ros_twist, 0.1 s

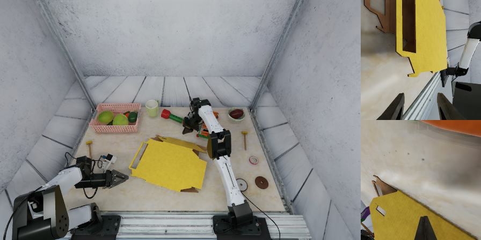R 488 -81 45, -11 54 -84, -12 -84 -53, 0. L 171 199 103, 24 -86 -45, -16 -49 86, 45. Camera -145 -56 875, 66 0 -75, 0 -100 1

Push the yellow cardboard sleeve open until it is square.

right_twist: {linear: {x: 0.000, y: 0.000, z: 0.000}, angular: {x: 0.00, y: 0.00, z: 0.00}}
right_gripper: {position: 0.000}
left_twist: {linear: {x: 0.021, y: -0.017, z: -0.018}, angular: {x: -0.06, y: 0.03, z: -0.03}}
left_gripper: {position: 0.045}
